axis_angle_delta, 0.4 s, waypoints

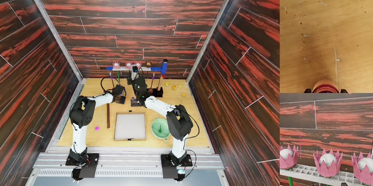R 491 1 352, 94 29 15, 30 -95 -1, 26. L 467 99 30, 49 -14 -86, -28 -96 0, 31. Camera -112 -47 859, 63 -2 -78, 0 -100 2

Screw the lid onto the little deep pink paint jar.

right position: 0.0 0.0 0.0; rotation: -0.92 0.36 0.15 0.3; gripper: 2.7
left position: -0.2 -0.1 -0.1; rotation: -0.80 0.50 -0.33 0.2; gripper: 0.0
